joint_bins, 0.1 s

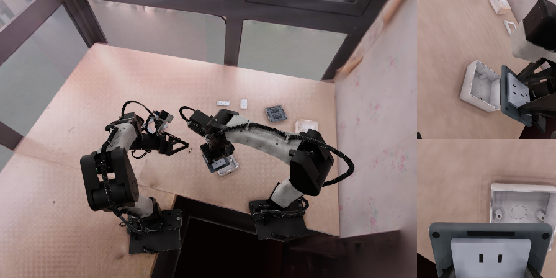R joints 49 89 70 -68 0 27, 185 -20 120, 4 5 -100, 37 -93 -3, 50. L joints 7 88 52 -60 67 46, 246 103 149, 7 -92 -39, -62 -34 71, 94. Camera -142 23 865, 48 -3 -88, -10 -99 -2

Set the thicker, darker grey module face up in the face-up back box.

124 128 123 132 128 126 26 128 128 129 127 128 129 255
